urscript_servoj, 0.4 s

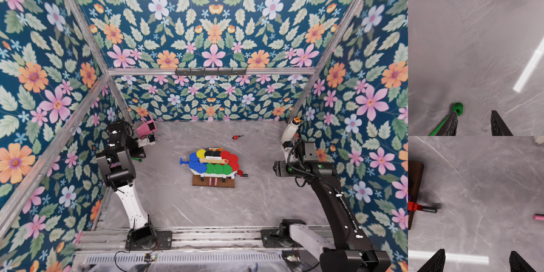R joints -2 58 59 -59 -4 -3, 253 -305 195, 51 3 -86, 4 -100 -1, 65. L joints 20 122 106 -72 17 83, 408 403 87, 10 -25 -96, -89 -45 2, 36. Camera -119 62 883, 64 -1 -77, -1 -100 0
servoj([-0.0396, 1.0060, 1.0279, -1.0303, -0.0668, -0.0530]) # right
rq_move(78) # right
servoj([0.3544, 2.1299, 1.8420, -1.2521, 0.2942, 1.4462]) # left
rq_move(158) # left

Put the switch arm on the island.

rq_move(79) # right
servoj([0.4257, 2.2174, 1.9006, -1.2092, 0.2609, 1.4806]) # left
rq_move(156) # left
